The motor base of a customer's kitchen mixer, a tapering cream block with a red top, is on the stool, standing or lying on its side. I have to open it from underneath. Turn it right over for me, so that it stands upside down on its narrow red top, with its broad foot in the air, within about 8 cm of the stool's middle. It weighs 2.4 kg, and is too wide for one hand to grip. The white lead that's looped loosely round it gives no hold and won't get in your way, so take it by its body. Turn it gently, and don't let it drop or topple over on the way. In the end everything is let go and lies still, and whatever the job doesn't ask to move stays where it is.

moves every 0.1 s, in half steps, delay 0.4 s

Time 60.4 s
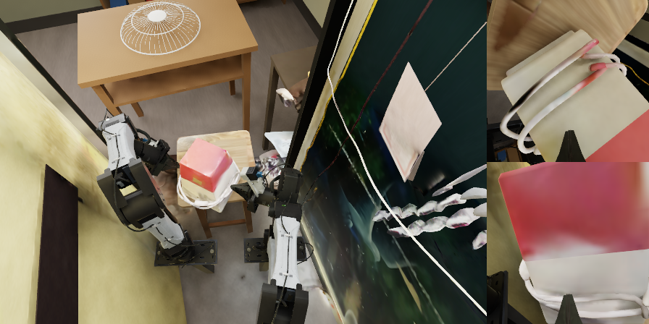C562 R491691327408519534537519591000 L449692346564576505558447563000

R499502498 L497494504
L497494504
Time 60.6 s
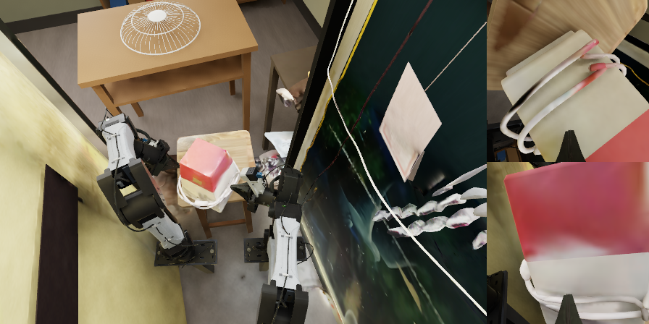C562 R491691326407518533536517592000 L449692346564576505557448563000

L497496504
L497498504
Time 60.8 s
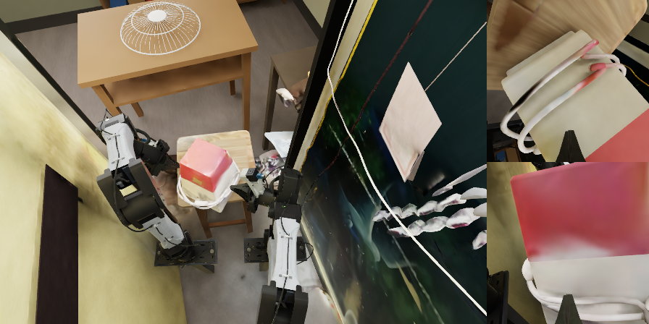C562 R490690326407517532535517592000 L449692346564576505557447563000

hold
hold
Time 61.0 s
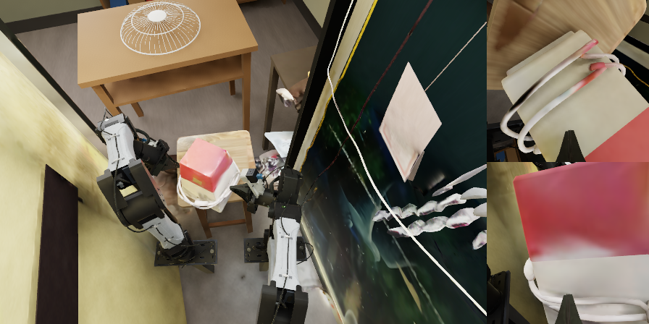C562 R490690325407516532535517592000 L449691346564577506557447563000

hold
hold
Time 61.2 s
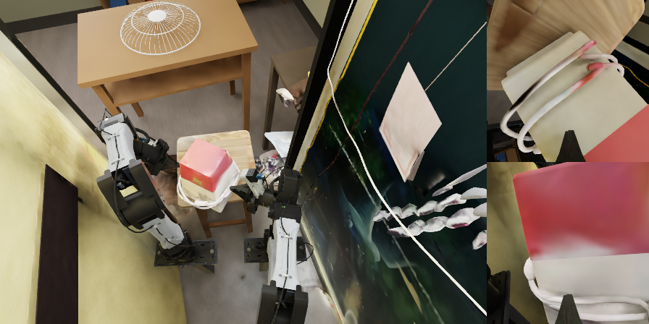C562 R490691325407516532535517592000 L449691346564577506557447563000

R490504508504492500500 L512504498506498494500
R482506517510484501500 L526506493509498488500
